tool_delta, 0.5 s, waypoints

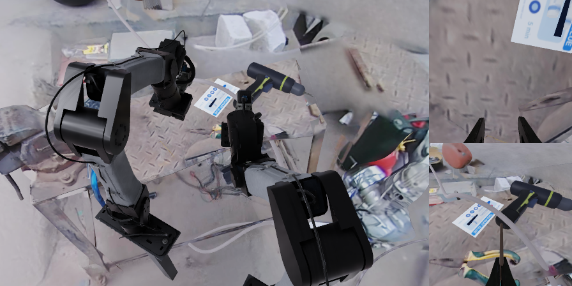R 69 664 487, 3 43 90, 100 -1 -2, 3. L -110 718 540, 8 98 17, 93 -1 -36, 39. Camera 771, 0 85 53, 100 0 0

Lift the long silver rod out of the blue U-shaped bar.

R500500500500500500497 L449471477500516491499
